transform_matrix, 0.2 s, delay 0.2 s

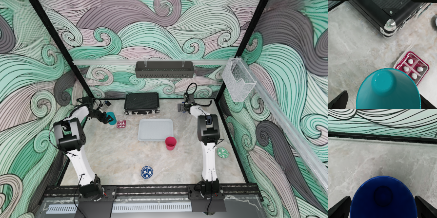R 607 -246 58, 68 7 -73, 10 -100 0, 93. L 492 350 83, 42 -39 -82, -66 -75 2, 93. Camera -122 -56 898, 64 -2 -77, -1 -100 1
right matrix: 0.725 0.099 0.681 0.607 0.071 -0.995 0.069 -0.246 0.685 -0.002 -0.729 0.058; gripper: 0.093
left matrix: 0.625 -0.658 0.419 0.492 -0.532 -0.752 -0.388 0.350 0.571 0.019 -0.821 0.083; gripper: 0.093

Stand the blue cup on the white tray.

right matrix: 0.716 0.095 0.691 0.609 0.066 -0.995 0.068 -0.247 0.695 -0.003 -0.719 0.059
left matrix: 0.642 -0.648 0.410 0.490 -0.528 -0.761 -0.377 0.349 0.556 0.025 -0.831 0.077
